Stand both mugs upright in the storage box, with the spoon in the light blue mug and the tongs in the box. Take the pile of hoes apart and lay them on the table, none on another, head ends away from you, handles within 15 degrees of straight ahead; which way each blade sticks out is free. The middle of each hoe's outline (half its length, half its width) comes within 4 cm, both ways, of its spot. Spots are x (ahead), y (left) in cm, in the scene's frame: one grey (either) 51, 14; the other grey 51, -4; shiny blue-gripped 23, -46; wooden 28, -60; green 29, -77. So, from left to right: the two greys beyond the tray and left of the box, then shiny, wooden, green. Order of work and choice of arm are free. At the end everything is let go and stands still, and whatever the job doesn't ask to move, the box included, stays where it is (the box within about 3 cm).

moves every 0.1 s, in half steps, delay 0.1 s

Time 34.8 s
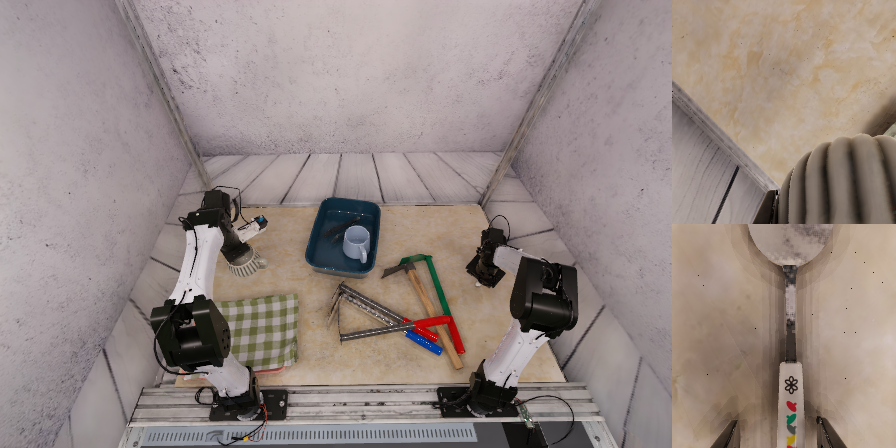C548 R627719381528593523566499425042 L427673382496592539560533427011

R490518474486500509460 L630476582510532498490
R492518473486500509460 L637478578510532498490
R490518474487500511480 L646482568510530498490
R490518474486500509487 L653484563512530498490
R490518474486500509487 L646500557509524497490
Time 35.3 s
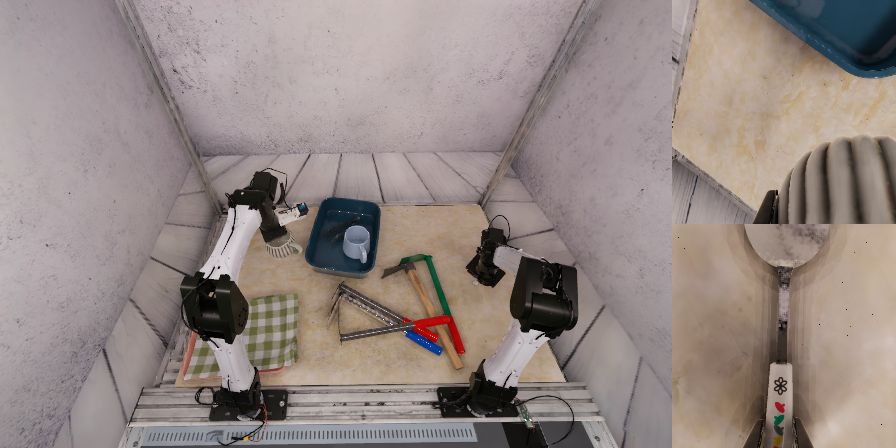C548 R627719382528593524566499425015 L457670397506590542539537416011

R492518473486500509487 L637516554507518495490
R490518474486500509490 L612548555501508496490
R492518473486500509490 L593572558497502497490
R488510462483500511490 L570600558495496498490
R485502452477500513490 L554614561495492498490
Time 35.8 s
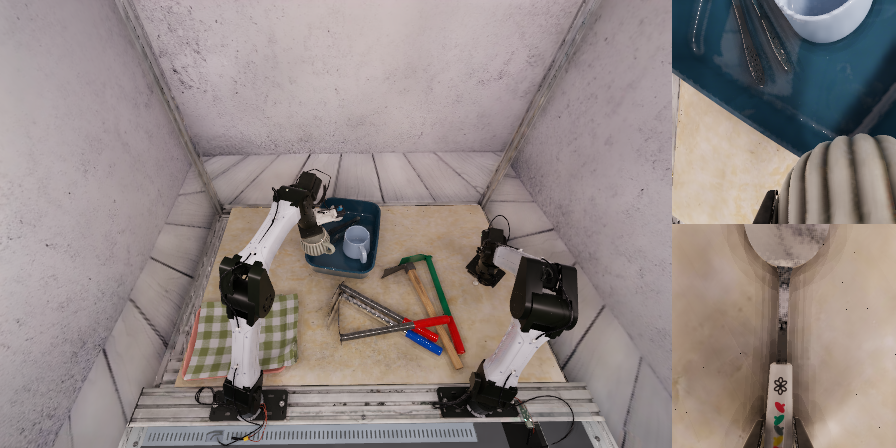C548 R627719382528593524566499425015 L482680404512592538528533410011

R485474454479500512490 L540606556497490497490
R487446460481500511490 L533598550499490498490
R490426472489500510490 L528572541503492497490
R495412487496500508490 L523552534507496495490
R495432487498500507490 L518538525509498495490
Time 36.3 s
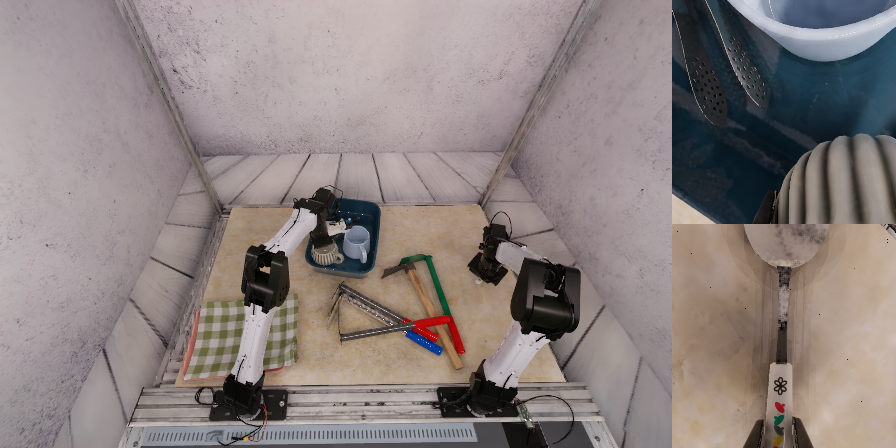C548 R626714380527594520566497425015 L488702410509595530530526408011

R493460481495500508490 L511540519507498495490
R490484472490500508490 L509544512
R492492471488500509490 L505542509504498499490
R492490477490500508490 L505532509
R492490479492500507490 L505522509
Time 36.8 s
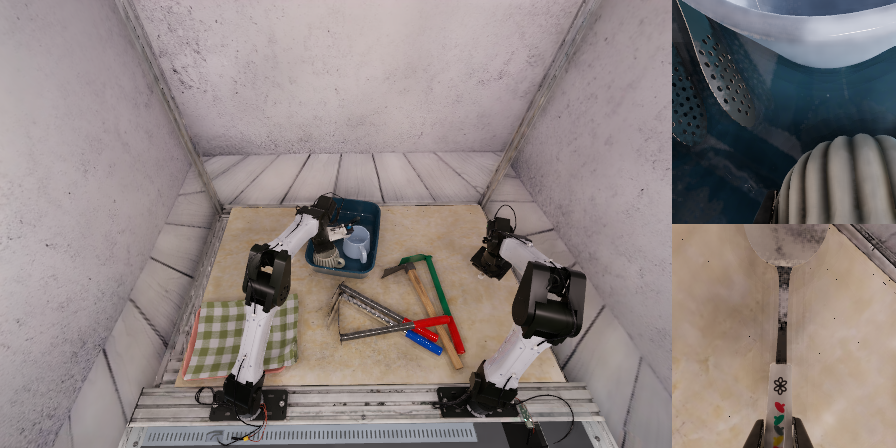C548 R626708381527594521566498425015 L488710410509595530531526409011

R493488481492500507490 L508518510
R493488481494500506490 L506518511
R493488481494500506490 L508506510
R494488483494500506490 L508494510
R494488483494500506490 L506496511
R494488483494500506490 L508496510
R494488483494500506490 L508496510
R494488483494500506490 L506496511
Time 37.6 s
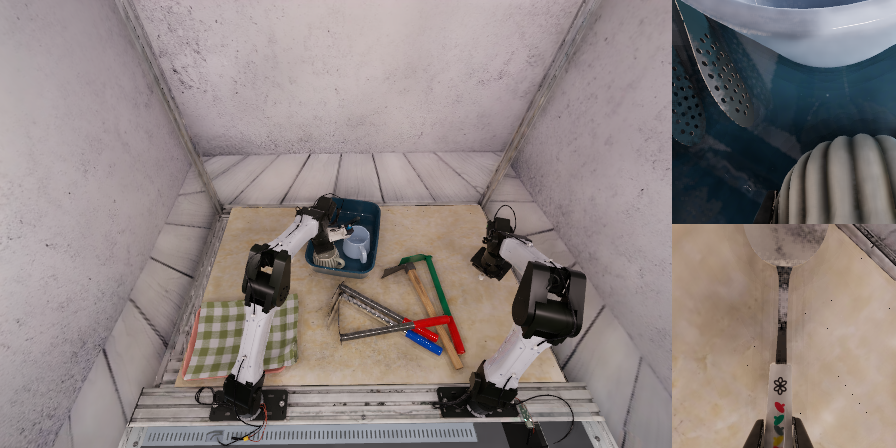C548 R626708380527594521566498425015 L488710410508595531531527409011

R495488485494500506490 L506496511
R495490487496500506490 L508496510
R496494489 L508496510
R497496491 L508496510
R497496492 L506496511
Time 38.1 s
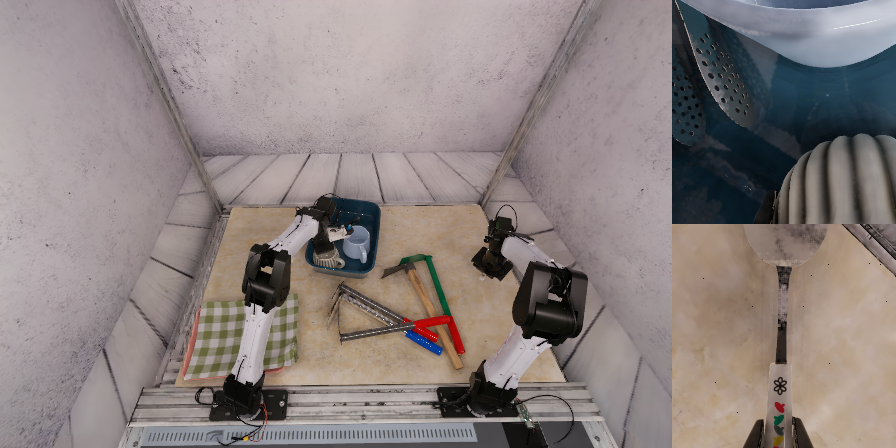C548 R626707379525595519566498425015 L488710410508595531531527409011

R498496494 L506496511
R498496494 L506496511
R498496494 L508496510
R498496494 L508496510
R498496494 L506496511
R498496494 L506496511
R499496496 L506496511
R501496496 L508496510
L508496510
L508496510
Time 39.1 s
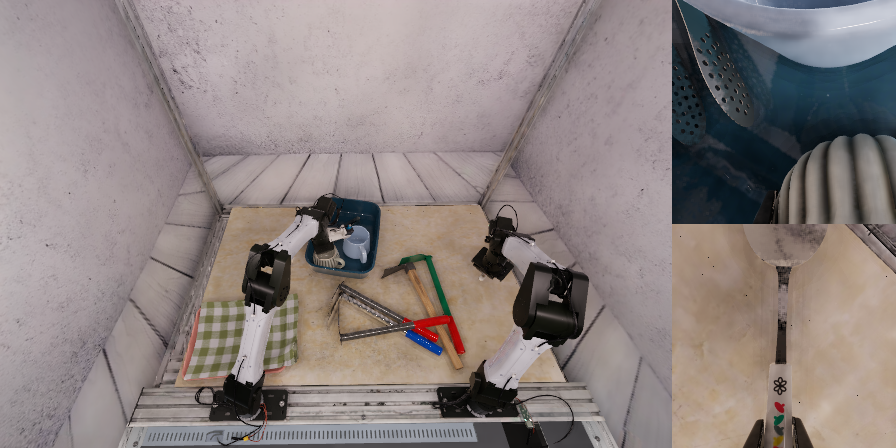C548 R626707378524595518566498425015 L488710410508595531531527409011

L506496511
L506496511
L505496509
L505498509
L505500507
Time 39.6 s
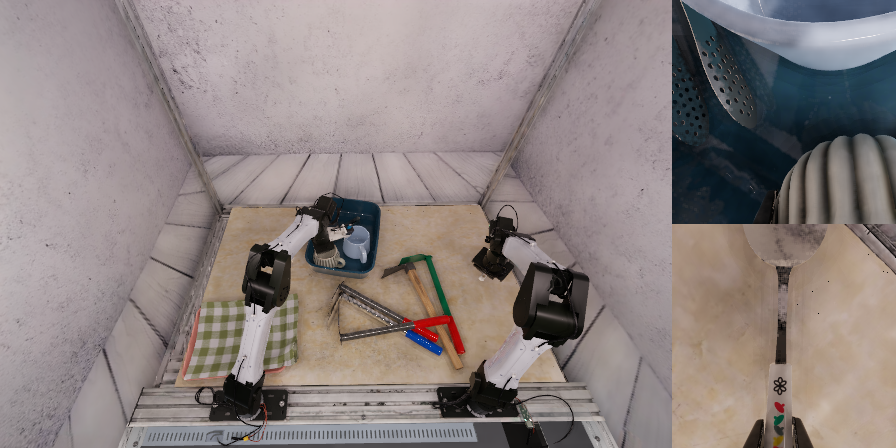C548 R626707378524595518566498425015 L489710410509595531532527409011

L505500507501500497520
L505500507501500497520
L505500507499500498516
L502508499
L499516496
L498520494
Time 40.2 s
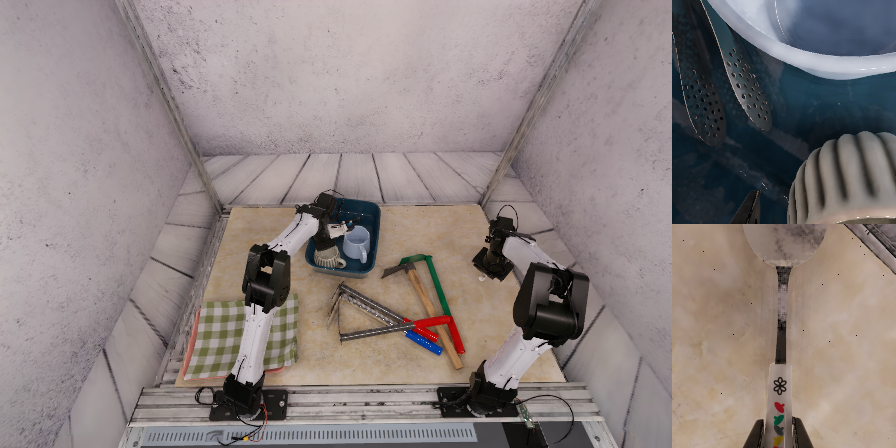C548 R626707378524595518566498425015 L489707412510594534532529410030

L495514485491500503500
L491508476487500505500
R483496511505506507490 L496482476490498502500
R465494521508512516490 L499458479493496498500
R435478549515514524490 L510434492502486482500
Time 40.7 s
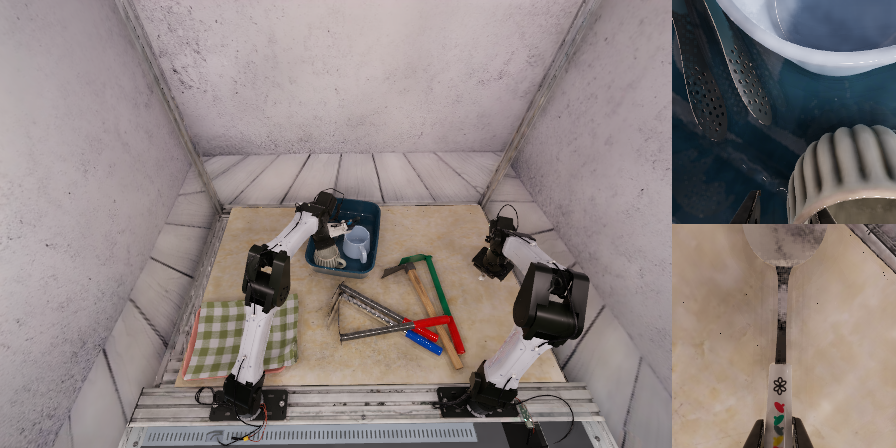C548 R625706379523596519565499424015 L489705411509594533533528410030

R410470573520514531490 L519414506511478471500
R380464586519512536490 L522408513514464452540
R366470587515512541490 L523398523519452436540
R360480572508512544490 L520402520519448423522
R357482563504512547490 L513414519515446418500
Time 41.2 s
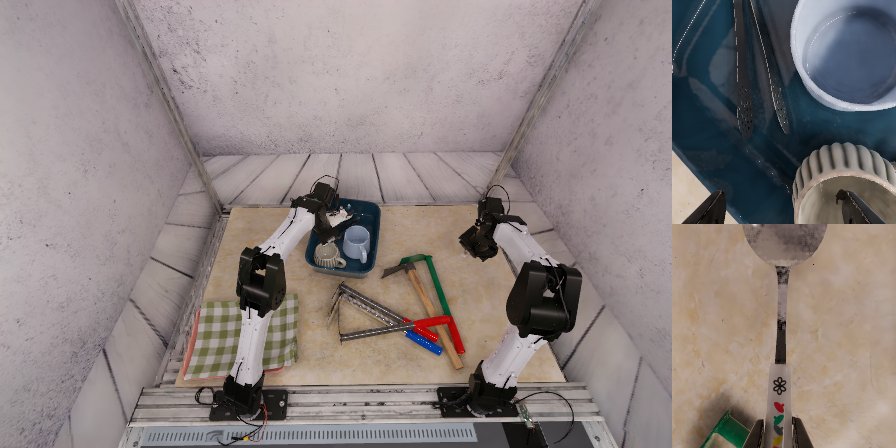C548 R609694395508593535560523423015 L493691413522588542554525420069

R350480550501512549490 L510418516512448415500
R346476545499512549490 L512414515510452411500
R341474537495510551490 L513406506510458409500
R340472528493508550490 L511398500509462407500
R339472518488506549490 L507392491507470408500
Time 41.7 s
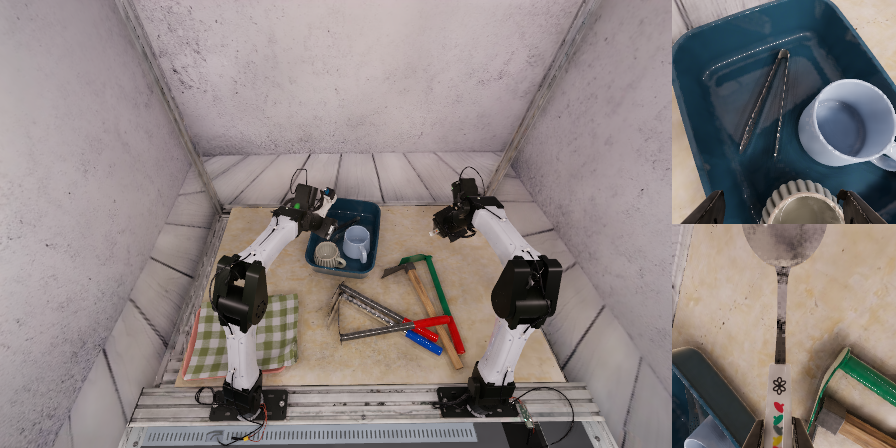C548 R584683406487590542549543424015 L492681413541573555581498442070

R338472510484506550490 L505392483507474408500
R335472498480504550490 L502394471504482411500
R336474487477502549490 L498396460503486414500
R336472477473500548490 L497396450501494415500
R337472468470498547490 L493400441501498416500
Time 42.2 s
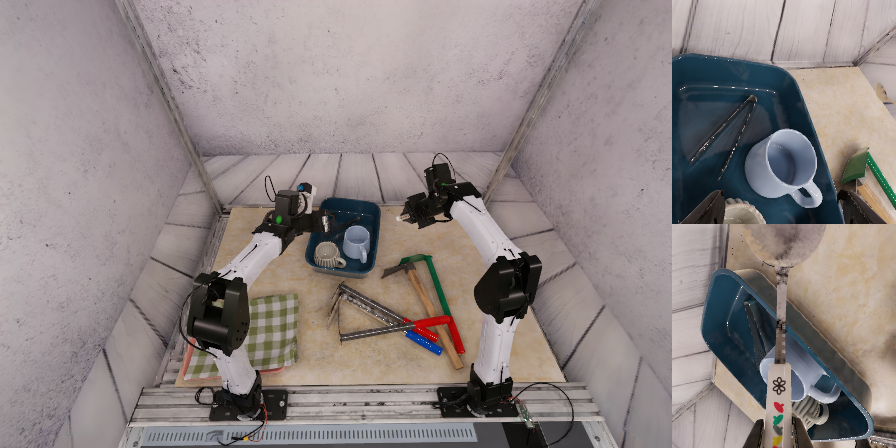C548 R551668409459581542533556424015 L491665407561544566578451461070

R339470461468498546490 L494404430501504421500
R344470457467498544490 L493410422498510424500
R348488464468498539490 L491416412497514429500
R354504472467500533490 L488422402496518431500
R367556491466502523490 L488434392496524437500
